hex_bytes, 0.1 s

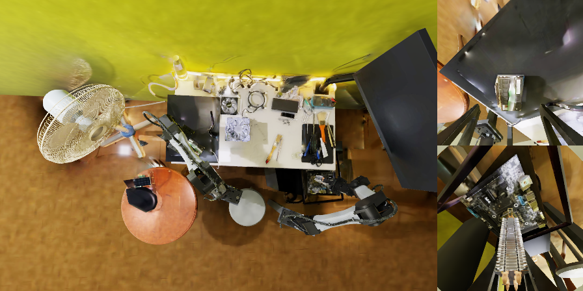R 699 1369 -115, -16 98 11, -49 2 -87, 33. L -172 1130 126, 4 100 -3, 57 0 82, 92. Camera 1834, 1 100 9, 100 -1 0

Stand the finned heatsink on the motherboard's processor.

7FE8087FB7EE804804FFF800800800800800800003
